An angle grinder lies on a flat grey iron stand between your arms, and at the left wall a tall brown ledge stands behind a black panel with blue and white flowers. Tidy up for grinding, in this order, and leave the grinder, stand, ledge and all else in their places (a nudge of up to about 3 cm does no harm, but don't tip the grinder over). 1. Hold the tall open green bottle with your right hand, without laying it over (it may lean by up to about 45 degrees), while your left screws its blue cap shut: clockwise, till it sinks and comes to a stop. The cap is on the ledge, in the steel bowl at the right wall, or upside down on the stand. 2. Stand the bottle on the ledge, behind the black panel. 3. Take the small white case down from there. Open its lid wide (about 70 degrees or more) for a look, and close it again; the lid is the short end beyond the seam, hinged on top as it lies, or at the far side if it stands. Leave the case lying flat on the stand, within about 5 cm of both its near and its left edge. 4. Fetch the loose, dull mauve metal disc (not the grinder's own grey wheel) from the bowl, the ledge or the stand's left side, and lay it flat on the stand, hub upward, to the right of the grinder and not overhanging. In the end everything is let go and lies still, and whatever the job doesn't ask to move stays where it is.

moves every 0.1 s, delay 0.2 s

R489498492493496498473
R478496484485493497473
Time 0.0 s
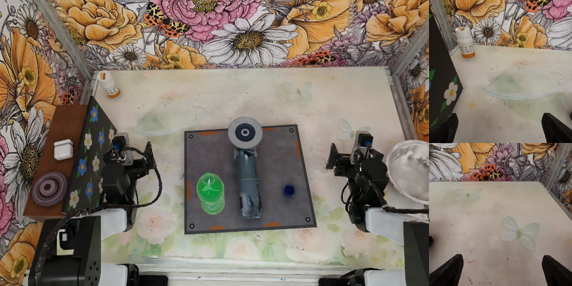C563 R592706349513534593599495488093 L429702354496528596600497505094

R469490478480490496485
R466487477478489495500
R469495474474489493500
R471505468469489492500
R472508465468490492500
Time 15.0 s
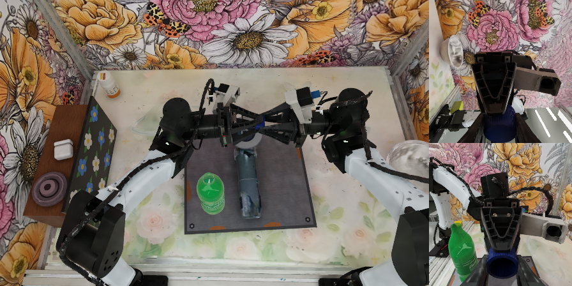C563 R518651338400497500499503600032 L522648338600494502494400500032

R500499499501500500530
R500499499501500500525
hold
hold
hold
R509501500500501500533 L485502500496495503490
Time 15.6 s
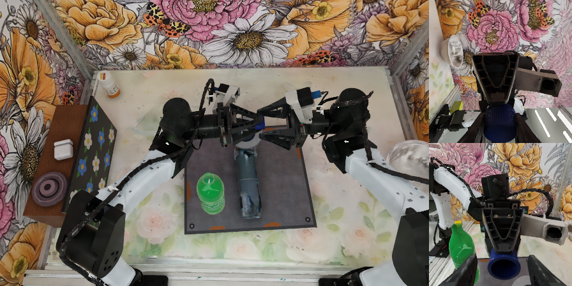C563 R518650338400497500499502600060 L522648338600494502494400500032

R519502500500502500533 L470503499492490506490
R521502500500502500518 L467502497492490506490
R517507493500503500500 L467495496492486508490
R510511485499504500500 L475494497491485509490
R503517477499507500500 L477500497487483512490
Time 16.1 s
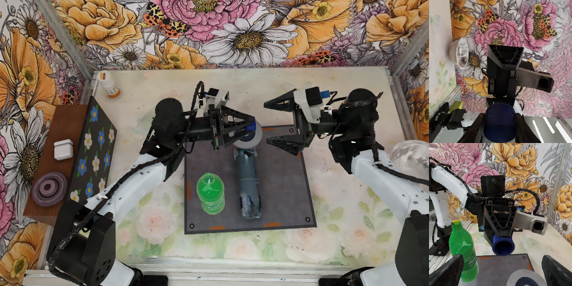C563 R523650338400497503503501600093 L516650339600500510499400509032

R499517474500510500500 L476503498485481513490
R495518475501512500500 L475502500484480513490
R492519476502513500500 L474497501485479513490
R492521479501514500500 L474494500486479513490
R493522481501515500500 L473494499486479513490
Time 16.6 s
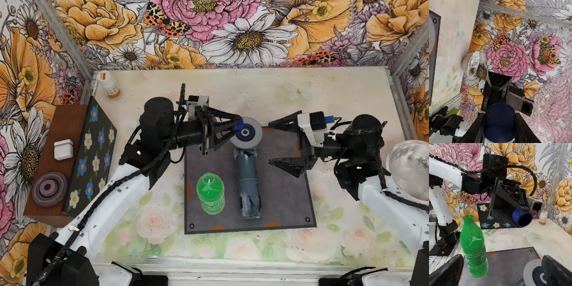C563 R523655326401497510510503599093 L508650340594517529509404527032

R493520482502515500500 L472496498485479513490
R494519482502516500500 L473497496484480513490
R494518482502516500500 L473497494484480513490
R495518482502516500500 L473497493484480513490
R495519484502517500500 L472498493483479512490
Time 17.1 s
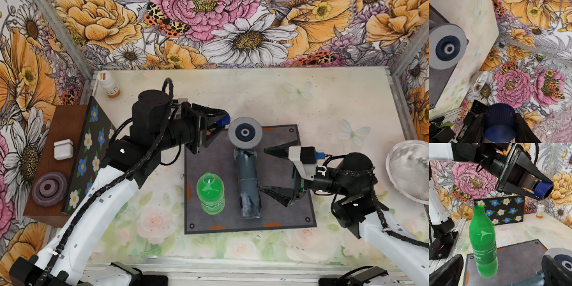C563 R519663314403499523522503597093 L499649342579539547515413546032

R496520484501517500500 L472500494482479512490
R497521485501518500500 L472504495481479513490
R498520487501518500500 L473509496480479513490
R501514496501515500500 L479512494484484510490
R502512499501515501500 L480512493486486509490
